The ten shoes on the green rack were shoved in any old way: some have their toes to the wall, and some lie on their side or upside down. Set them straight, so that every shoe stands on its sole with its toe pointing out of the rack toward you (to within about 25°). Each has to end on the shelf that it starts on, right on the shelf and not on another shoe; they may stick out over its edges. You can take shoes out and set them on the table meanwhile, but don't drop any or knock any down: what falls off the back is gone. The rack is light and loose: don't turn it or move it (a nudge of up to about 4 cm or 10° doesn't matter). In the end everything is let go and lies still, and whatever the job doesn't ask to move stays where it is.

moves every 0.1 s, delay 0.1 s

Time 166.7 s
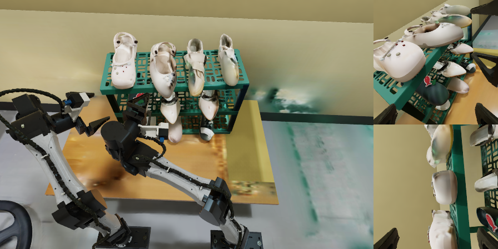C557 R472640364541499591494600504093 L433641360571522567559534427093

R496512500495499487500
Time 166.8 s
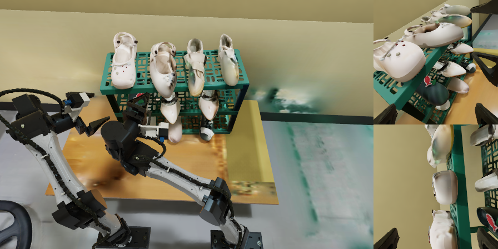C557 R472640364541499591494600504093 L433641360571522567559534427093

done
